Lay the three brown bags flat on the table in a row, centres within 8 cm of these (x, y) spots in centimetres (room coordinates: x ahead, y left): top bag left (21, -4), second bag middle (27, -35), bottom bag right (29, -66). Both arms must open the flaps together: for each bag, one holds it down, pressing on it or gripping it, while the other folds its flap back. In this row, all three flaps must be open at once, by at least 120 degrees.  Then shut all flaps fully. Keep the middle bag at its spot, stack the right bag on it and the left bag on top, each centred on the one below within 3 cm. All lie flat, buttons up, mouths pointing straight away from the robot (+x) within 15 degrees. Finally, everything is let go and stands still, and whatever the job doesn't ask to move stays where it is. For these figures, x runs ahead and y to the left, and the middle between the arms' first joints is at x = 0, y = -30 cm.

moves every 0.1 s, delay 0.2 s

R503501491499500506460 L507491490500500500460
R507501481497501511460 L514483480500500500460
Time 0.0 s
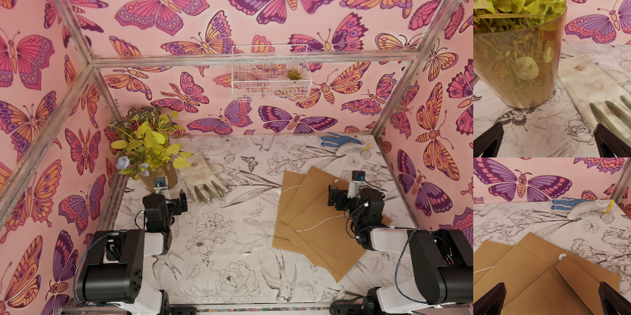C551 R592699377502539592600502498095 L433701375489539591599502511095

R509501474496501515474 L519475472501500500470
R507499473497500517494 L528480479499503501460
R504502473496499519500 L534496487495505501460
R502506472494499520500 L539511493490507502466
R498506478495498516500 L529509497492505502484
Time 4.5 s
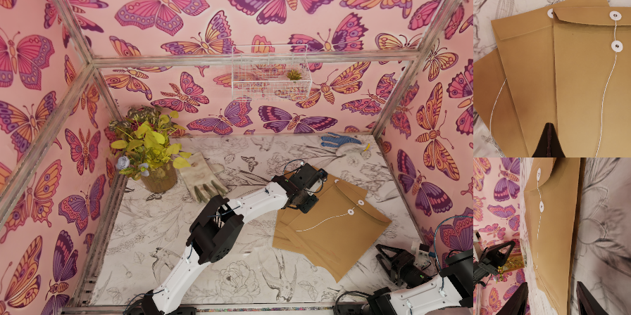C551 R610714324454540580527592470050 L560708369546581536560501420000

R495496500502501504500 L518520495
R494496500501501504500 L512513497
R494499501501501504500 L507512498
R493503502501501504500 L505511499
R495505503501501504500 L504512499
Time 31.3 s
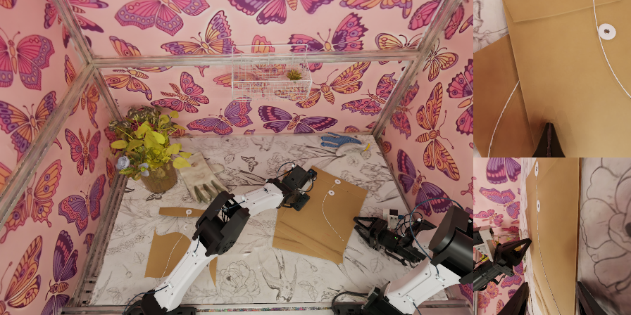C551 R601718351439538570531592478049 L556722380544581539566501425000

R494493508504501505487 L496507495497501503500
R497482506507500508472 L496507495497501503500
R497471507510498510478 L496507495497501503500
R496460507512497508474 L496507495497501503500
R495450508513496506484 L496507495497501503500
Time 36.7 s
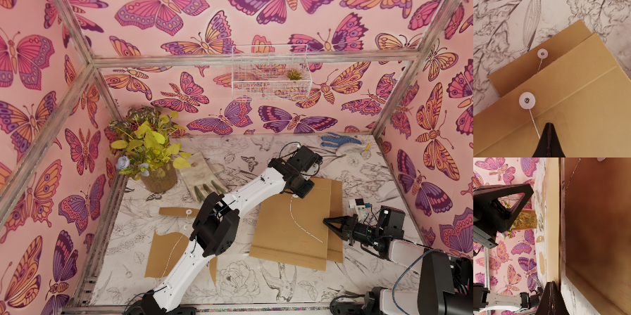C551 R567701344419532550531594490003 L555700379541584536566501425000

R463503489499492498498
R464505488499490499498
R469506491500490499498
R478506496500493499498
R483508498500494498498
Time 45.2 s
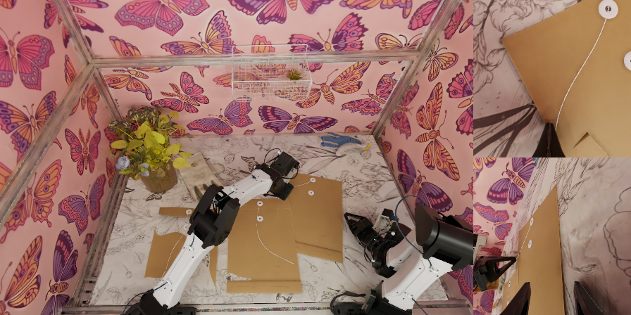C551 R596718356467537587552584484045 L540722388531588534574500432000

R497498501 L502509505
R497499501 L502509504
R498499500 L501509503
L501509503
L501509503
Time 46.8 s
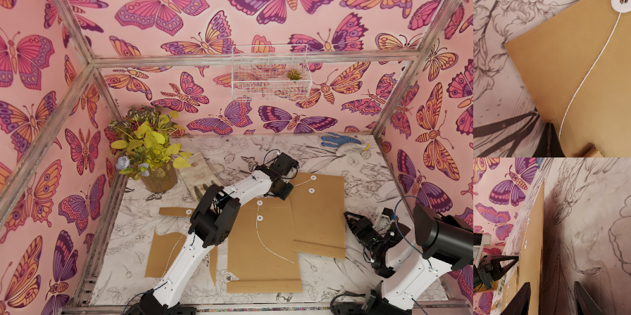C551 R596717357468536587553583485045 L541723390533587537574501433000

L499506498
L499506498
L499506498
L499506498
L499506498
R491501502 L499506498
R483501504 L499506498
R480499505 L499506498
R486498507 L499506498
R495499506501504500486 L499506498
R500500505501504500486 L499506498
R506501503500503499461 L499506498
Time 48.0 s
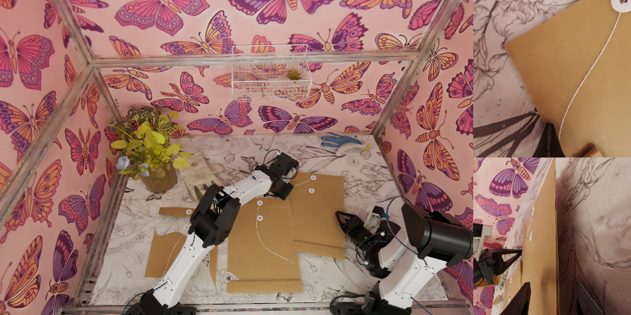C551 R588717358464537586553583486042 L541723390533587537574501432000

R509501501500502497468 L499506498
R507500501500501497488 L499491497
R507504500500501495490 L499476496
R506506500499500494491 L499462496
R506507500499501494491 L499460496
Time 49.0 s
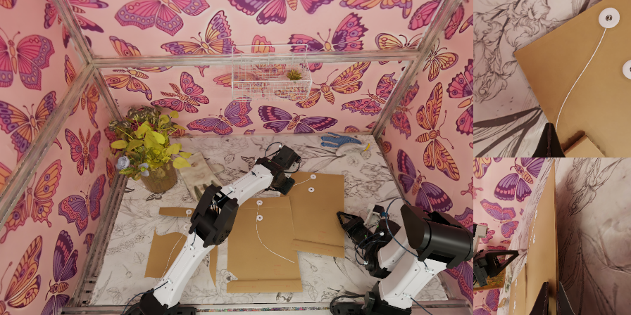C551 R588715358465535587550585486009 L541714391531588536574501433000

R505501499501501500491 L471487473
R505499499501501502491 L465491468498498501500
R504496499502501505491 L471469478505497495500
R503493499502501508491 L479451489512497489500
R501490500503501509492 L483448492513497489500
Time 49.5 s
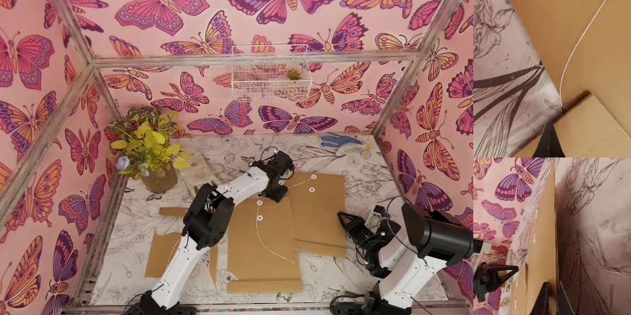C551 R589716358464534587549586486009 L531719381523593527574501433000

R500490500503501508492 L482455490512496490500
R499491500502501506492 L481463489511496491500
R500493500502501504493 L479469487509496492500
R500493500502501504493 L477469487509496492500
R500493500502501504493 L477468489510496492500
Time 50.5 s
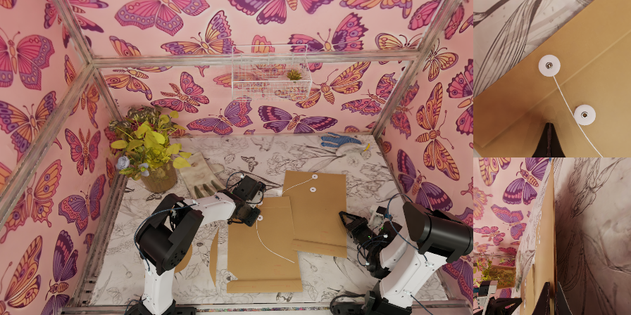C551 R589714358462529588542590488006 L506721361526591533578500437000

L492472499508497494500
L493474500508497494500
L490476497507497495500
L492476498506498495500
L494476500506498496500
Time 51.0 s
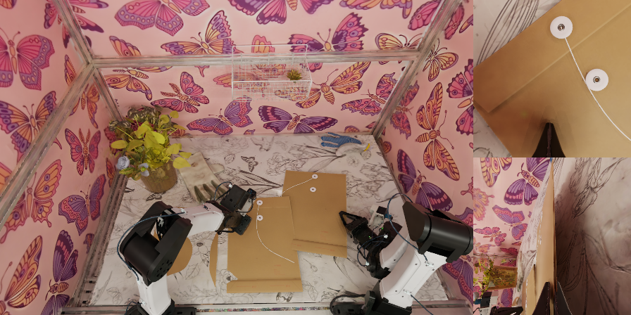C551 R589713358462529588541590488006 L499722355527589536579500439000

L496477500506498496500
L496477499505498496500
L496478499505498496500
L495478499505498496500
L496479500505498497500
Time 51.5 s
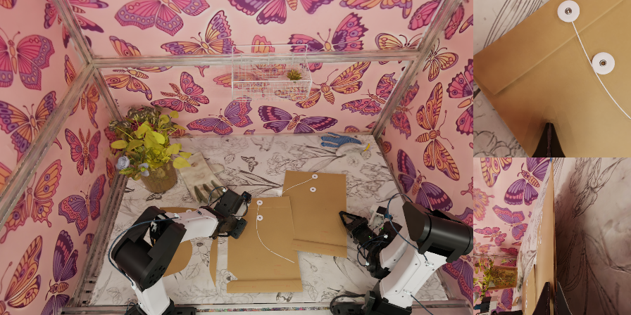C551 R589713358462529588541590488006 L496723353528588538580500440000

L498478502504499497500
L501478503504499497500
L501478504504499497500
L502478503504499497500
L502478503504499497500
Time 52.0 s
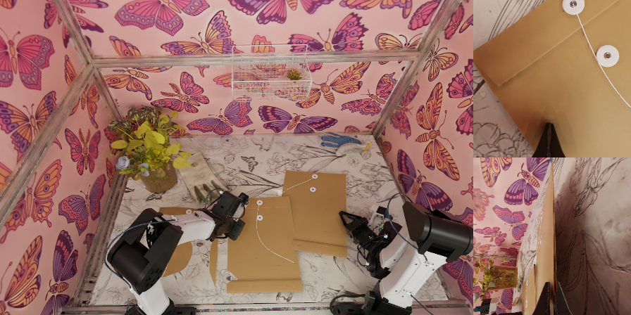C551 R589713358462529588541590488006 L494723352528588539581500441000

L502480502504499497500
L501486502502500498500
L500493501
hold
hold
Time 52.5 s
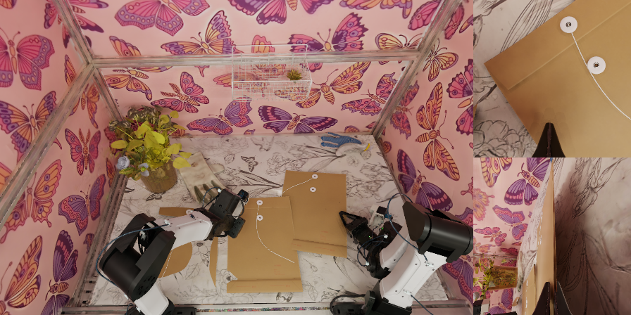C551 R589713358462529588541590488006 L494718353530586542581501441000

L502498502
L502497503
L502497503
L502497503
L502498502
L501499501
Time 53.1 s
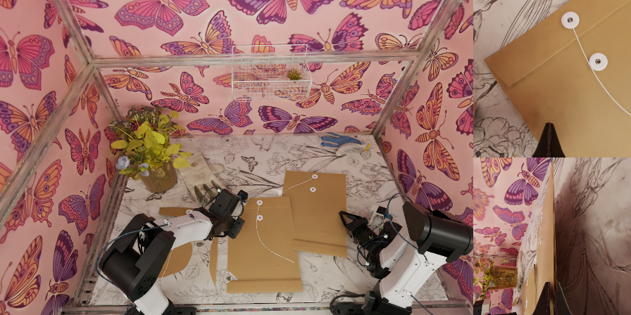C551 R589713358462529588541590488006 L494718353529586541581500441000

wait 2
L501508501
L501516501
R501494501 L501521500
R501488500 L499528497
R501483500 L497529494
R500480500 L497526495
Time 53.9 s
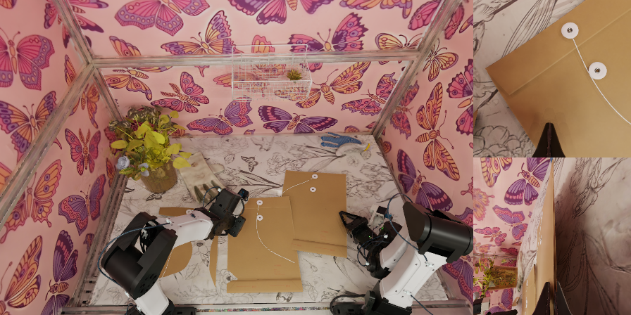C551 R589713358462529588541590488006 L495718354531585543581501441000

R514487496499500503495 L498519496
R527494493499500505496 L498515496
R536499490499499507496 L497513494
R533500486499496508496 L496514493
R528500484500493509496 L495514493498500502500
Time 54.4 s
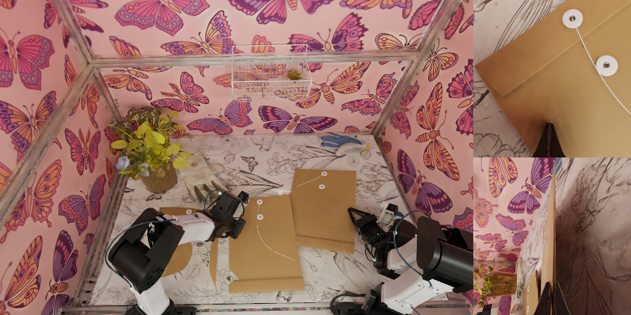C551 R598707358468528591544589487004 L495722355531584544581501441000

R518499484500491509496 L496513493498500502500
R510499481500491511496 L496511493497500502500
R504498479501491512496 L495511493496500503500
R498498480501491512496 L494511492496500503500
R492497480502491512496 L494511492496500503500
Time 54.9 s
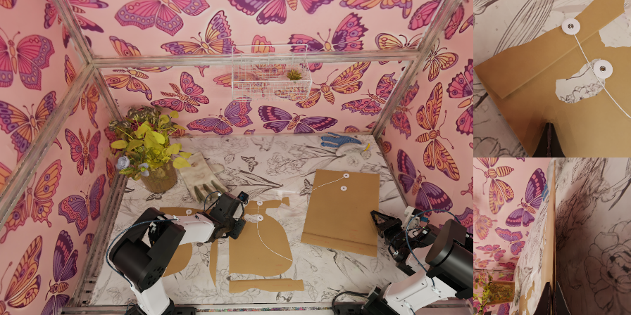C551 R615708355472528592542589485004 L496723355532583545581501441000

R487496480502492513496 L494510491496500503500
R485496479502492513496 L494510491495500503500
R483494482502492513496 L494510491495500503500
R482494484502492512496 L494510491495500504500
R481494485502493512496 L494510491495500504500
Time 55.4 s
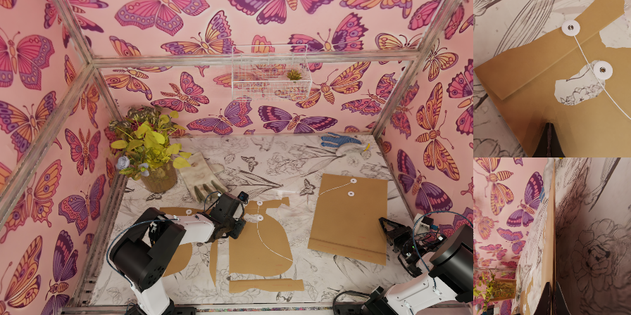C551 R620709349471527592540590486004 L496723356532583546581501441000

R481495485502493512496 L494511491495500504500
R481496486502494512496 L494510491495500503500
R481496486502494511496 L494510491495500503500
R481495489502494511496 L494510491495500503500
R482494492502494510496 L494510491495500504500
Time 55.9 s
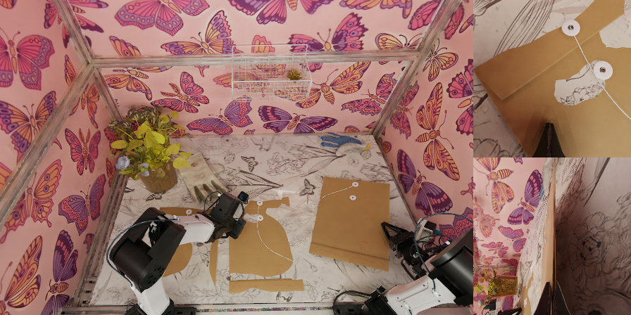C551 R621709345470527592539591486004 L496723356532583546581501441000

R482493495502495510496 L494510491495500504500
R482493495503495510496 L494510491495500504500
R482493495503496510496 L494510491495500503500
R482493495503496510496 L494510491495500503500
R482493496502496510496 L494510491495500503500
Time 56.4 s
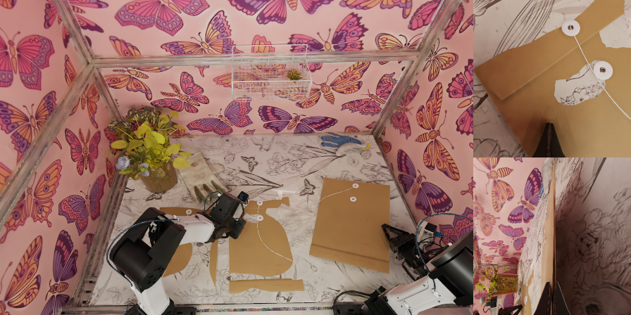C551 R621710344469527591539591486004 L496723356532583546581501441000

R486493497502496509496 L494510491495500504500
R490493499502497508496 L494510491495500504500
R492494500502497508497 L494510491495500504500
R494494500502498507497 L493510491495499503500
R497494501502499505497 L493510491495499503500
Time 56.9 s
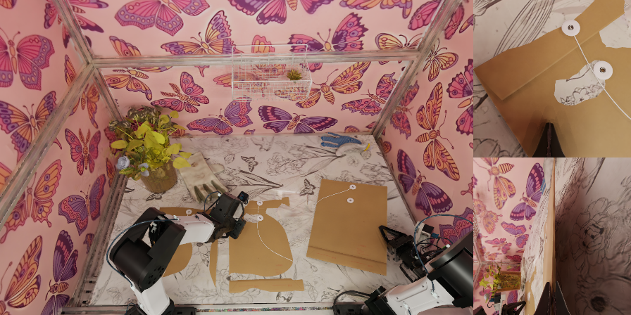C551 R617710343466526591536592487004 L496723356532583546581501441000

R499495501501499504497 L494510491495500503500
R500496501 L494510491495500503500
R501496501 L494510491495500503500
R503496502 L494510491495500504500
R504496502 L494510491495500504500
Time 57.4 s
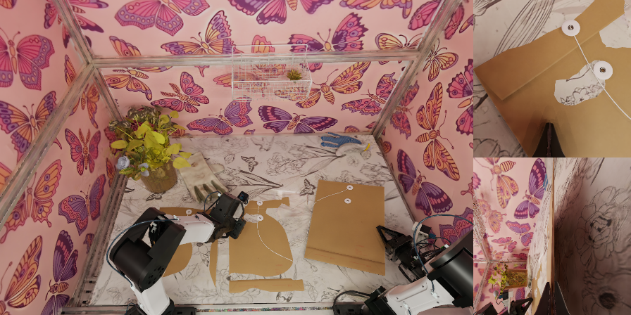C551 R615709342464524590531594487003 L496723356532583546581501441000

R504497502 L494510491495500504500
R503498501 L493510492495499503500
L493510492495499503500
L494510491495500503500
L494511491495500503500
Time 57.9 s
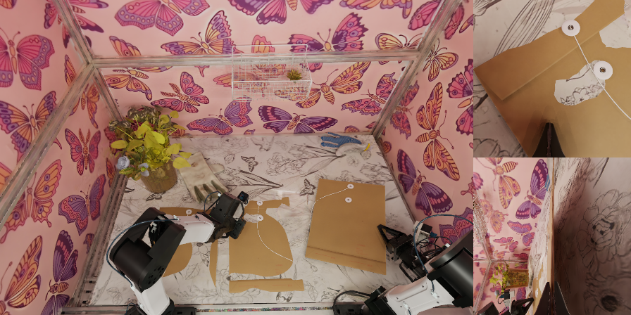C551 R616708343463523590531594489003 L496723356532583546581501441000

L494511491495500504500
R501506500500499498497 L502498490496502503500
R501512501500497497497 L510485488496505503500
R501517501499495496497 L516472488496506502500
R500515500499495497497 L515472489498506501500
R498513498498497492523 L522462494501506498500
R497513497497499487523 L529453499504506496500
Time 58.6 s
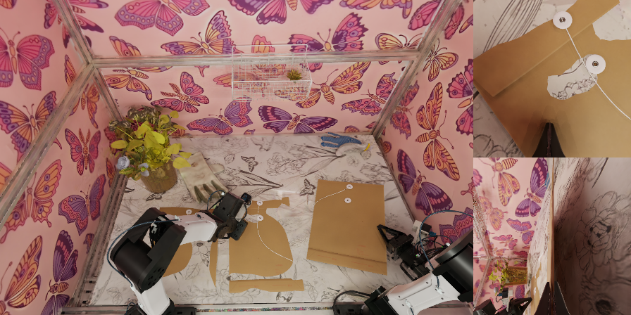C551 R617710344460522589532594491003 L497723352530586540579501439000

R497514497495500484517 L539444502505508494500
R497512498494500487500 L532450504506506493500
R498511499494501486500 L533457502506505494500
R499512498494501486500 L537463498505506494500
R499513498493502485500 L547462497505507494500
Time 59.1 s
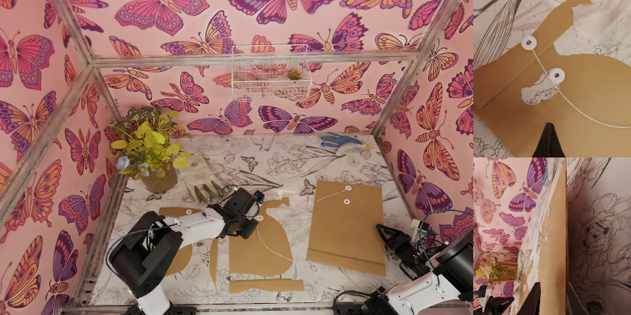C551 R616712344461527588543590491025 L506714350533587537574501432000

R500512498494501487500 L539466501505505494500
R501512498495501491519 L537476501504504495500
R502513498496502494519 L538483499503504496500
R501514498496502496510 L547484498503505495500
R500514498497502497500 L540481500504504495500
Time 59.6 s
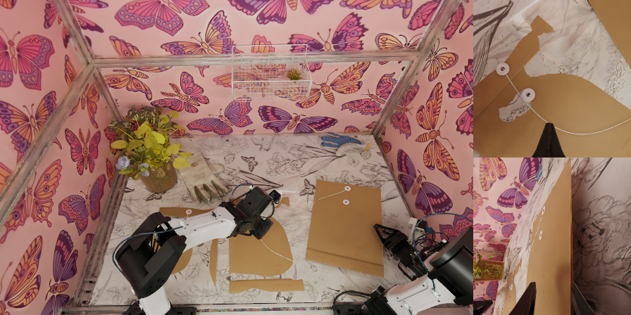C551 R616713344464534587553584489039 L519708347539585535567500426000

R504513497496502496500 L540479501505504494500
R508512496496501494500 L542479502505504494500
R512511495495501492500 L550479501505505494500
R511511496495502494500 L541480500504504494500
R511509495494502491500 L540479500504504494500
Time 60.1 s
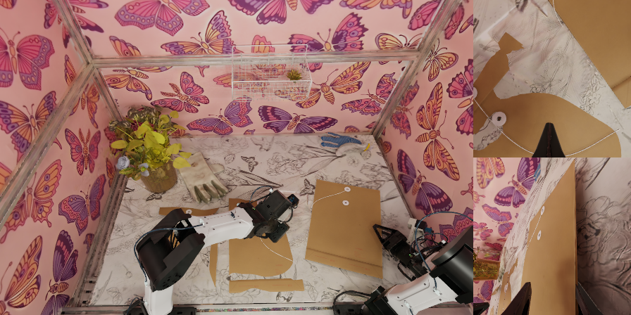C551 R617715344465535587556582489044 L533709345542585532561500421000

R511508493493502488500 L541479500504504494500
R515506493492502485500 L548479500505505494500
R514504495493502486500 L541480498504504494500
R509502497493500488506 L535480498504504494500
R504503498493498491506 L530480500503503495500
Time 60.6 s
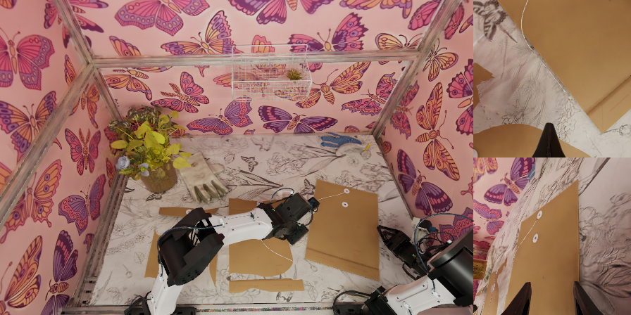C551 R621715343469541586565575488044 L548709343546583530554500416000

R503501499494497492500 L530480502503502495500
R501501500494497493500 L528480500503503495500
R499502499494497494500 L524481499503502495500
R498503499495498495500 L521481500503502495500
R500503499495498495500 L520480502503502495500
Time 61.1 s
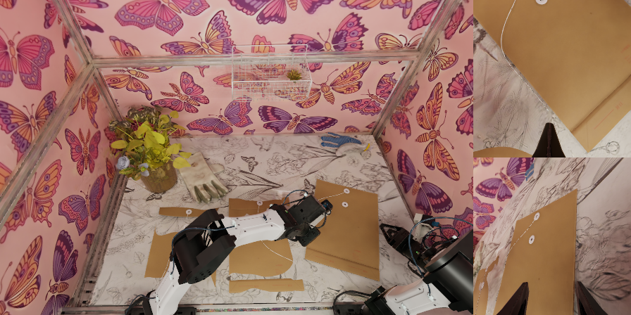C551 R623713343471545584572568489049 L557709341548583528551500414000

R500503499495498495500 L520479502503502495500
R501502499495498495500 L520479501503502495500
R501501499496498495500 L520479500503502494500
R501503499496499496500 L517480500503502495500
R501504499496500497500 L514480501503501495500
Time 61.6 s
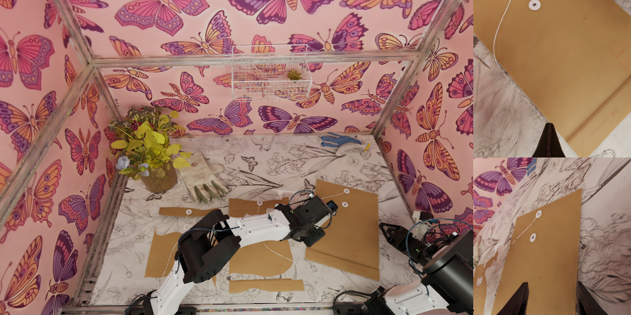C551 R622712344469547582575565491049 L561709341549583528550500413000

R500505498496501497500 L513480502503501495500
R501504498496501497500 L512479502503501495500
R501504498496501497500 L512479502503501495500
R501505498496501498500 L512479502503501495500
R501505498497501498500 L511482502503501495500
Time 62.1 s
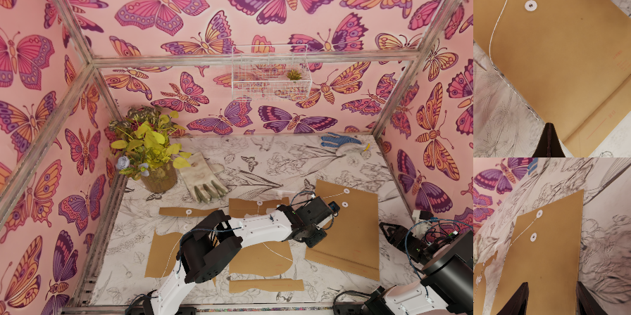C551 R622711344469548582576564491049 L562709340549583527549500413000

R501504499 L506487502502500497500
R500502499 L503492502
L502493502
L501494502
L501495501
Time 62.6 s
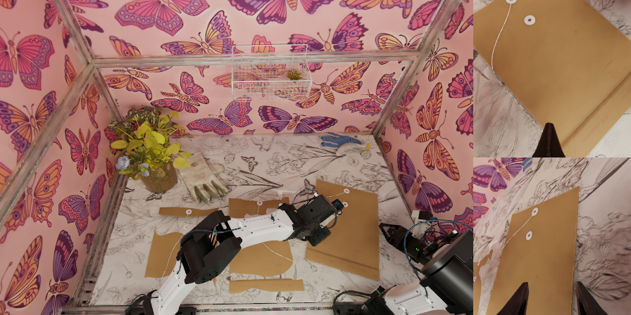C551 R623712344471551581577562489049 L564706341552581528548500412000

L501495501
L501495501
L501496501
L501496501
L501496500
L501496500
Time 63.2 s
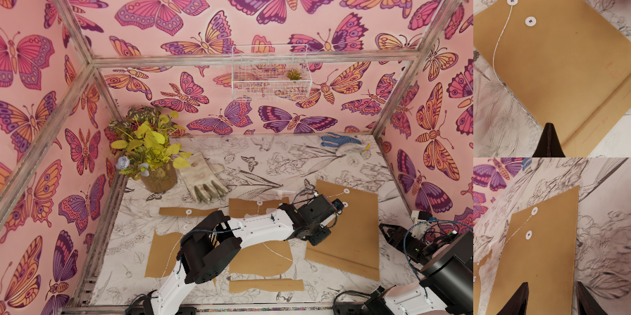C551 R622713343471552581577562488049 L565706341552580529549500413000

L501496500
L501496500
L501496500
L500497500
L500497500
L500497500
L500498500
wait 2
R498494505499495496500 L514504497500503499500
R496488509498490491500 L528509494501506498500
R498486510497489490500 L532512494501507499500
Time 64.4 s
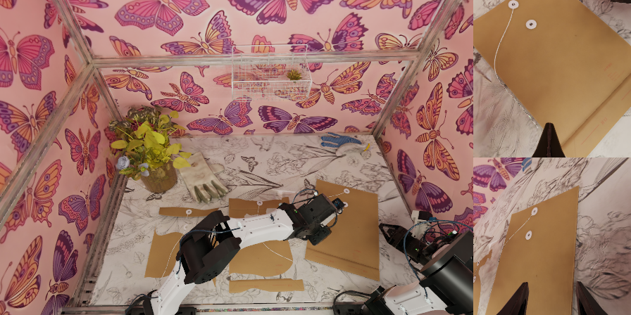C551 R622713343470552580577562489049 L565705341553580529549500413000

R500484512496487486500 L529531492500508502500
R498486512494485484500 L522548492498508505500
R494488515493483482500 L517554493497506506500
R494489517493482481500 L516552494497504505500
R494493517493482481500 L514547494498503504500
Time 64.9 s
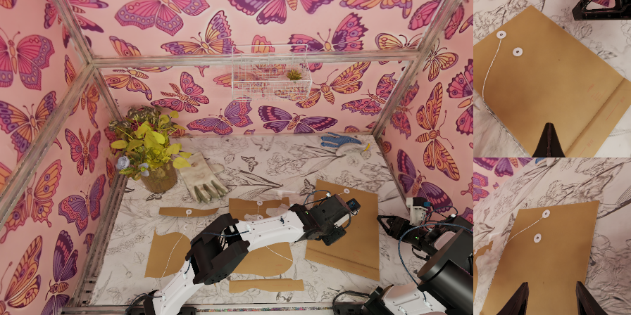C551 R620706350465557575586551502049 L577703340559575529543501410000

R495496518493483481500 L512543495498503503500
R496502519492483481500 L507537497498502503500
R496507519491483481500 L503532499498501504500
R497509519491483480500 L501528499498501504500
R498509520491482479500 L500526499498501504500
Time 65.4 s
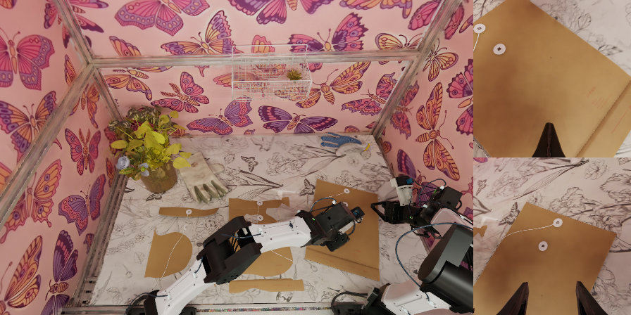C551 R616701360462567564593530524049 L581711338559576527541501409000

R498509520492482479500 L498528498497501504500
R499509520492482479500 L497530497497501505500
R500511516492482479500 L497527497498501504500
R501512513492482479500 L498518498498501503500
R503513510492482479500 L499507498
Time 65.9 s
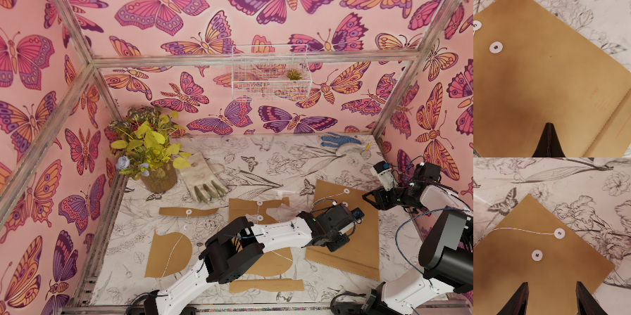C551 R612701370466579551589510545049 L582714339558577527540501409000

R503513508491482479500
R504514507491481478500
R504514506492481478500
R505515504492481478500
R506515503492481478500
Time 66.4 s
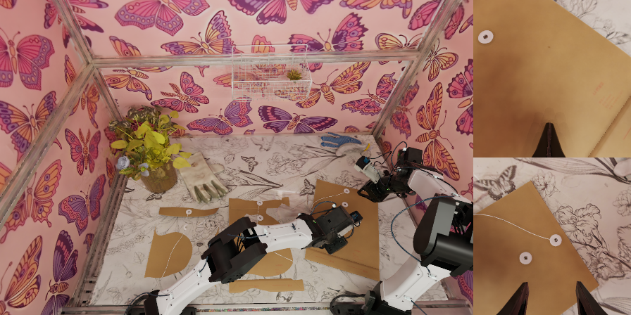C551 R610703377475588540576493565049 L582717338557578525540500408000

R507514503492481478500
R507514503492480478500
R508514502492480478500
R508514501492480478500
R508514500492481478500
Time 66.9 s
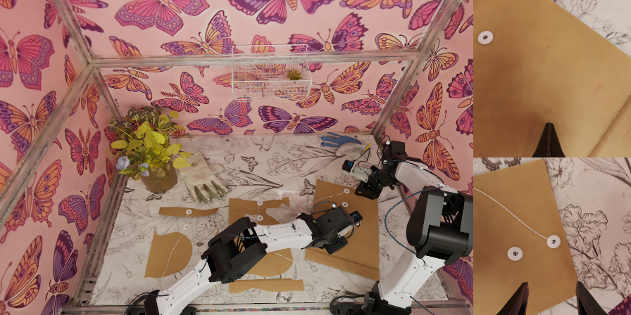C551 R609707380488594531555480581049 L582717338557578525540500408000

R509514500492481478500
R509513501493486483500
R509513501495492488500
R509512502496496492500
R508512503497498494500
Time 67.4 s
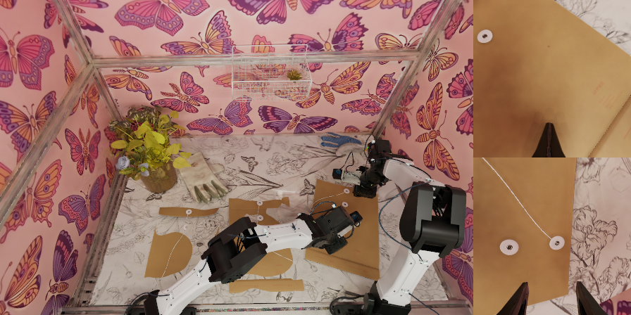C551 R609711381502597524531476592049 L582718338557578525540500408000

R506518502497499496500
R505524502497499496500
R505524500497499497500 L500505501
R505524498497499497500 L500511501
R504520497497499497500 L500515501
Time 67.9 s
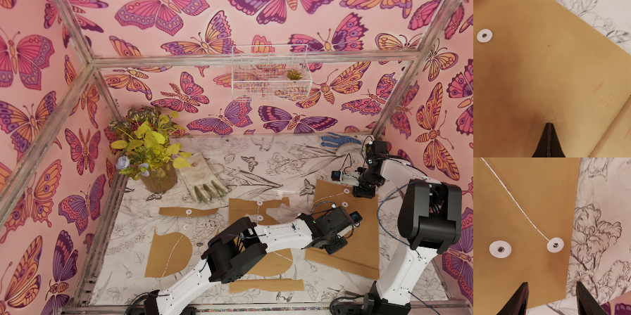C551 R610714382504597524529475593049 L581718338557578525540500408000

R505516498497499497500 L500514501
R505514497497500497500 L501515501
R504514497497500497500 L501517501
R504515495496500497500 L501520501
R504515495496500497500 L500523501
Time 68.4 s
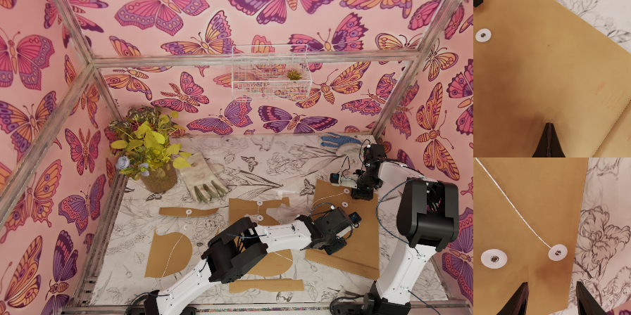C551 R610718383504597525528475593049 L582719338558577526540500408000

R504516495496500497500 L500523500
R504515495496500497500 L500521500
R504514495496500497500 L500516500
R504512495496500498500 L499514500
R504512495495500498500 L498514500
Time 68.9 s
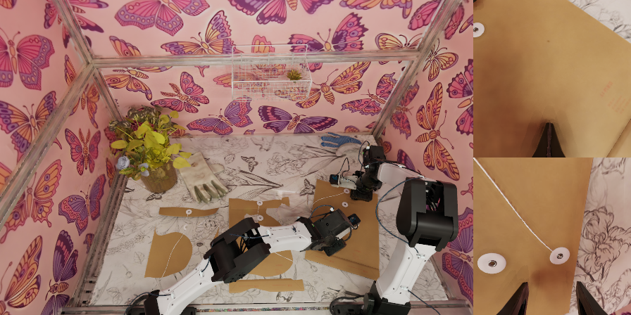C551 R610720383505597525528474592049 L582722338558577526540500408000

R504511495495500498500 L498514500
R504511495495500498500 L498514500
R504508496496500498500 L498514500
R503503497498499498500 L498514500
R502502498 L497513499
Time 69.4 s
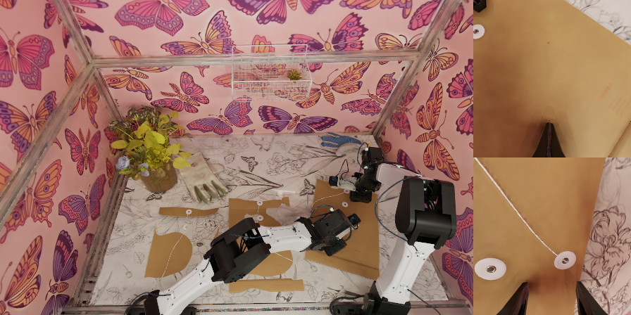C551 R610722382505597523528476593049 L583722338559577526540500408000

R502502498 L497513499
R502501498 L497513499499500503500
R502501499 L496512499499500503500
R503501499 L496512499499500503500
R502501499 L496512499499500503500
